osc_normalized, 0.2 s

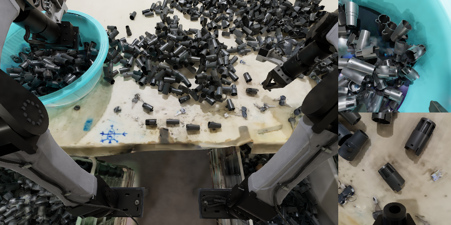R 390 -356 77, 5 20 -98, 60 -79 -13, 22. L 464 337 189, 44 6 -90, 2 -100 -5, 67. Camera 52 2 563, 42 1 -91, 1 -100 -1

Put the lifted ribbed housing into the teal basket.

[-0.033, 0.144, 0.077, 0.126, 0.020, -0.057, 1.00, -0.097, -0.143, 0.019, -0.067, -0.087, -0.199, -0.71]
